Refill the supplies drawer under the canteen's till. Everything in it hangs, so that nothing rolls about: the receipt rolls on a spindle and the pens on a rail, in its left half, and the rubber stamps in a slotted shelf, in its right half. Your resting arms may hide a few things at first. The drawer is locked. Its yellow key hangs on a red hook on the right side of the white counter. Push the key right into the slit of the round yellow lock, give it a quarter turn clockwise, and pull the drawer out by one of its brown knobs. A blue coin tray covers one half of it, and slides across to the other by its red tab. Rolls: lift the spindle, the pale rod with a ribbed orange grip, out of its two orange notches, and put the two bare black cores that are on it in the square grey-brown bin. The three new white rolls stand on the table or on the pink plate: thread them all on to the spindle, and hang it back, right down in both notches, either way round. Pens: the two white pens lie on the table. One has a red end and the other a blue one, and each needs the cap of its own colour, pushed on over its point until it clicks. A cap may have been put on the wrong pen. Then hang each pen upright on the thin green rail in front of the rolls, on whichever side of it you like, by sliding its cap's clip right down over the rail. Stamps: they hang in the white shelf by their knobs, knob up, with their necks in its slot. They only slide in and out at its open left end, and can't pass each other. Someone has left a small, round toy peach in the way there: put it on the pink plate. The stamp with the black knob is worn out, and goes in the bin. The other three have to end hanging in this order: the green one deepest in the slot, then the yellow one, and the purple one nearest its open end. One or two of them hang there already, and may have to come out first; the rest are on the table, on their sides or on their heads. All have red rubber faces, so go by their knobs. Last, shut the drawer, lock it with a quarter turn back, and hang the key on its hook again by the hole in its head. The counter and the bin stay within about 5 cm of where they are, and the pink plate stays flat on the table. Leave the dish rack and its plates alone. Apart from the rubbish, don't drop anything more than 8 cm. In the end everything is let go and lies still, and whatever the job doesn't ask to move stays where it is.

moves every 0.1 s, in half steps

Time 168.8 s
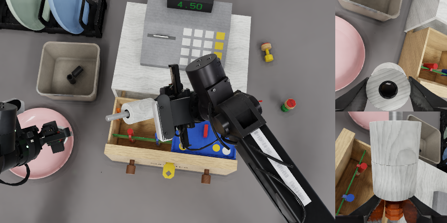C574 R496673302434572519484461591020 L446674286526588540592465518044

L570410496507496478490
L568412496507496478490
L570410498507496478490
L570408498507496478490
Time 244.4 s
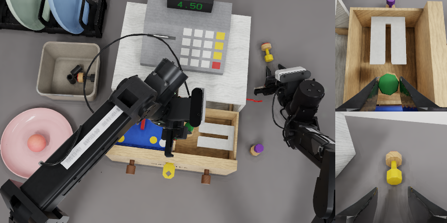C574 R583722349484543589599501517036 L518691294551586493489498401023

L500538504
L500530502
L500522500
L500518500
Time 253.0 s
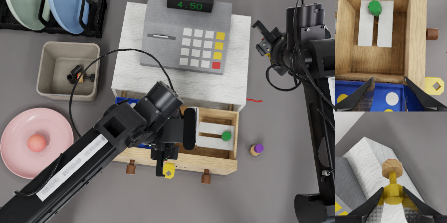C574 R562676339494586551570540441022 L509686286542591505495508400032

R468476470489516515490 L427482488512496503500
R475480477493512510490 L450482493512498501500
R477484473493512510490 L448488493510498503500
R472484471491516513490 L437490489512498503500
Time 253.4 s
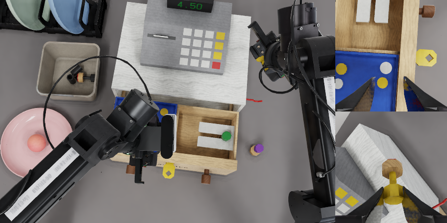C574 R557674333492589545561540432022 L497685284539591510497513401032

R464482468489516515490 L423486488512498505500
R473486475493512512490 L448484493512500503500
R477490473491512513490 L447490491510498503500
R474490471491514513490 L435492485510498503500
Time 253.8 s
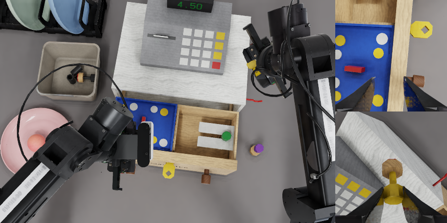C574 R551673328489592538552538424022 L486684281536592516499518402032

R466490466489516515490 L423488486512496505500
R473490475493512512490 L445488489510500503500
R475488475493512512490 L445492487508500506500
R473490473491514513490 L435494485510498505500
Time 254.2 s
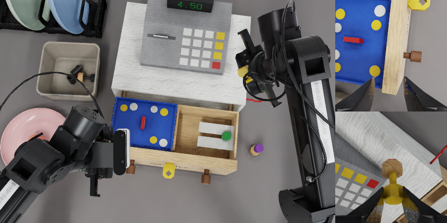C574 R546673323485594532543535417022 L474683279533592521501522403032

R464492466489516515490 L423492482512496505500
R473494475493512512490 L445492487508500504500
R475492475493514512490 L445492487508500506500
R472486471493516512490 L435494485510500505500
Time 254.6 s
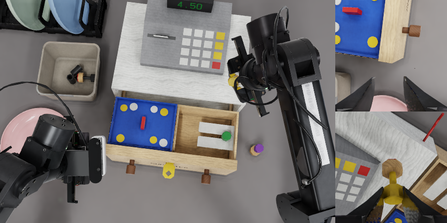C574 R540675317481595525533530410022 L462682277529592527503527404032

R466488466491516514490 L425492480510498505500
R475490473495512512490 L447494485508500506500
R477492475495512512490 L449496483508500504500
R471492475495514514490 L437496483508500506500
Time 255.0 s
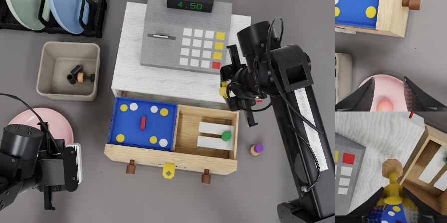C574 R535677311476595519523525406022 L449682275525591532505532405032

R464494470491516516490 L427492480510500505500
R473490479495512514490 L451494483508502504500
R475494479495514514490 L453494480508504504500
R473498475493516514490 L443494481508502504500
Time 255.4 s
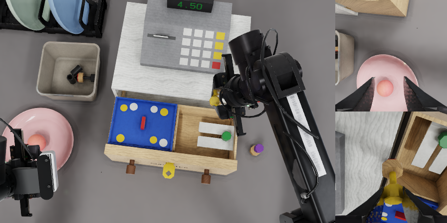C574 R530679306471595514513518402022 L437681272521590537506537407032

R464498470491516516490 L431492478510500505500
R473494479495512512490 L453494482508504504500
R469502474493516516490 L483496489504506502500
R458512464487522523490 L504496494502506500500
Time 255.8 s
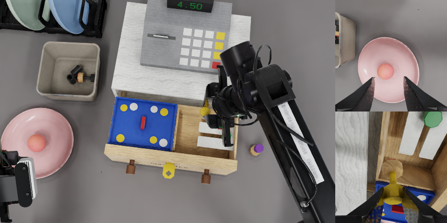C574 R524683300465593509502510401022 L428681270518590540506540408032

R465502476491516518490 L506496496
R469510482493516516490 L506496496
R473526479491518516490 L506496496
R471528479491516516490 L506496496
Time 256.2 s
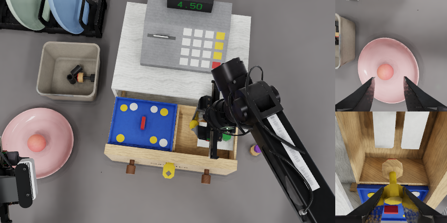C574 R519690294457590504490500400022 L429680270518590540505540408032

R480524493499508512490 L504498498
R490520505504504508490
R494518506506502504490
R496510506506500504490
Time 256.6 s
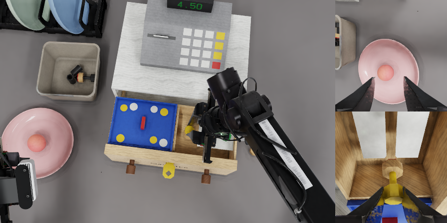C574 R517697294455589503488498401022 L429680270519589540505540409032

R496504506506500504490
R498502504506500504490
R498500504506500504490
R498498504
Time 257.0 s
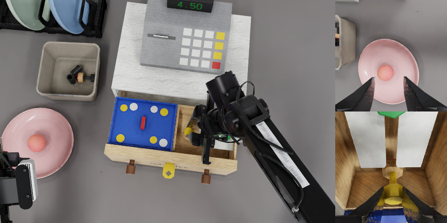C574 R517700294455589504488498401022 L429680270519589540505540409032

R498498506
R498498504
R498492504
R498488504
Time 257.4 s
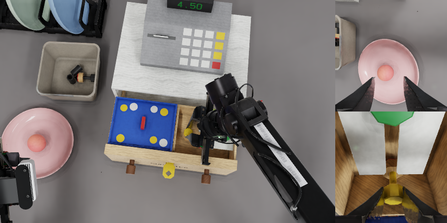C574 R517703294455589504488499401022 L429680270519589540505540409032

R498484504
R498484504
R498484504
R498484504
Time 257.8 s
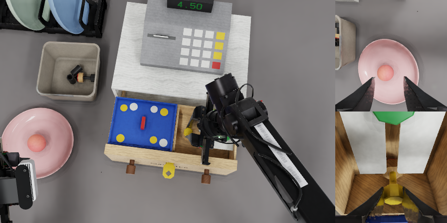C574 R517702294454589505488499401022 L429680270519589540505540409032

R498486504
R498490504
R500496502
hold
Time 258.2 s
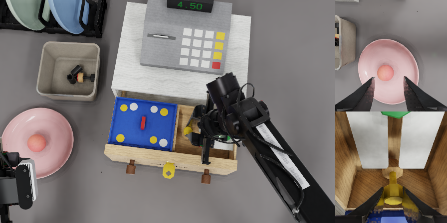C574 R517701294454588506488500401022 L429680270519589540505540409032

hold
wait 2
R510502499496500504490
R518504499494500508490
R526504495494500508490
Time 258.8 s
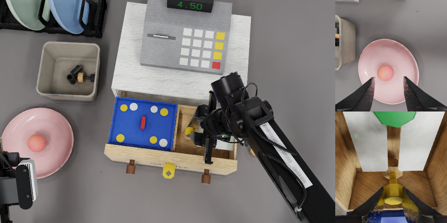C574 R518701294451587504487497401022 L429680270519589540505540409032

R528502495
R528500495
R528500493
R534502492
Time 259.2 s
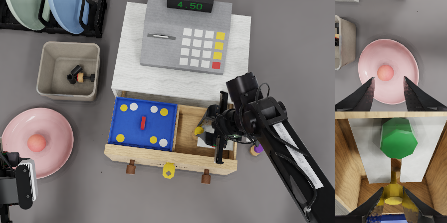C574 R524701294449586505486497401022 L429680270519589540505540409032

R536504492
R532506492
R526504495
R522502495
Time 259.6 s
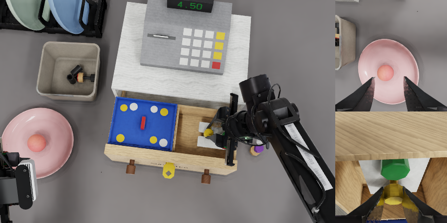C574 R530701293449586504486496401022 L429680270519589540505540409032

R518502497
R516502495
R516504495
R518504495
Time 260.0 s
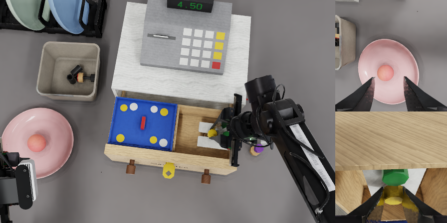C574 R532701293449586504487497401022 L429680270519589540505540409032

R514502495
R506502498
R502502498
hold
